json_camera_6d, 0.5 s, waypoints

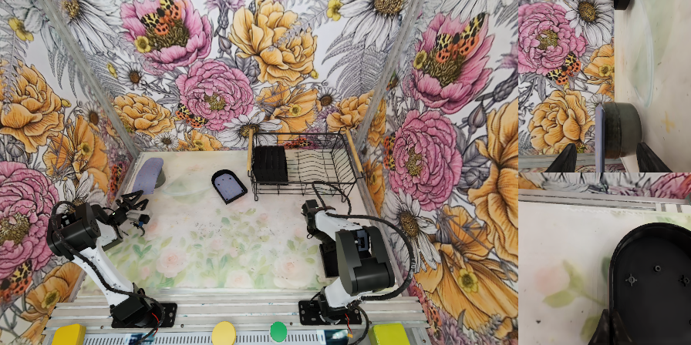R 309 272 874, 66 48 58, 5 74 -67, 4. L -492 104 972, 51 -61 61, 3 72 69, 55. Camera 890, -1 -64 -77
{"right": {"position": [0.309, 0.272, 0.874], "rotation": [0.754, -0.468, -0.461, 0.052, 0.742, -0.669], "gripper": 0.004}, "left": {"position": [-0.492, 0.104, 0.972], "rotation": [0.861, 0.332, -0.385, 0.033, 0.720, 0.693], "gripper": 0.055}}

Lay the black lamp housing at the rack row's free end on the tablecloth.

{"right": {"position": [0.310, 0.279, 0.867], "rotation": [0.742, -0.499, -0.447, 0.050, 0.707, -0.706], "gripper": 0.000}, "left": {"position": [-0.501, 0.093, 0.966], "rotation": [0.881, 0.336, -0.333, 0.008, 0.694, 0.720], "gripper": 0.056}}
